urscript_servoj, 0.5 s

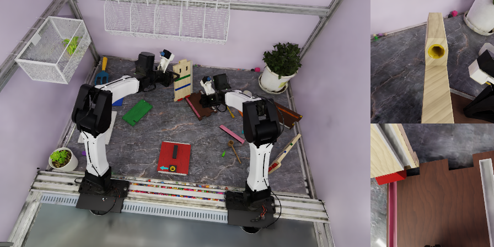R joints 19 123 83 -17 -23 0, 470 -76 37, 36 51 -78, 49 -81 -31, 0. L joints -16 115 83 1 31 -2, 511 61 169, 55 -71 -44, -65 -69 31, 12. Camera -160 -30 888, 50 3 -87, 10 -100 2
servoj([0.3394, 2.1509, 1.4544, -0.2974, -0.3981, 0.0064]) # right
rq_move(255) # right
servoj([-0.2866, 2.0065, 1.4452, 0.0157, 0.5440, -0.0395]) # left
rq_move(221) # left

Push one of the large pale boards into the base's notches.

servoj([-0.3250, 2.1247, 1.4699, 0.3817, 0.6117, 0.1981]) # left
rq_move(255) # left
